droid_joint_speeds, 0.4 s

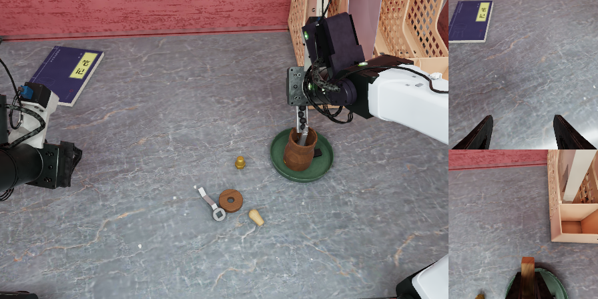R joints 22 90 62 -19 10 17, 404 -170 153, 69 10 -72, 7 -100 -7, 12. L joints -6 50 40 -36 6 6, 264 261 164, 67 -18 -72, -25 -97 0, 64. Camera -117 4 714, 56 -3 -83, -5 -100 0

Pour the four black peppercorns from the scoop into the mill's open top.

[-0.01, 0.01, 0.01, -0.01, -0.01, 0.00, 1.00, 0.00, 0.00, 0.00, 0.00, 0.00, 0.00, 0.32]
